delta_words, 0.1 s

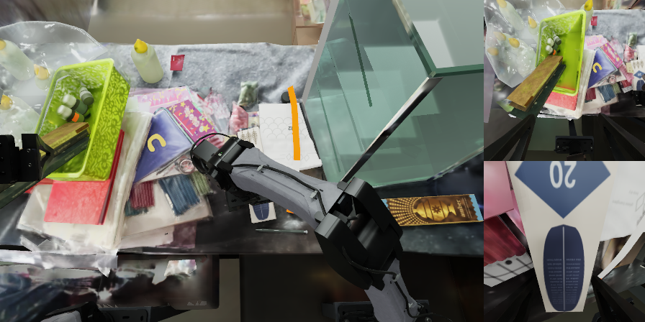R 39 736 214, 30 95 8, 94 -31 13, 80. L -364 455 203, -2 87 49, 100 1 3, 92. Camera 762, 0 92 39, 100 1 0

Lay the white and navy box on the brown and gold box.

R left 1 up 1 tipleft 1 close 42
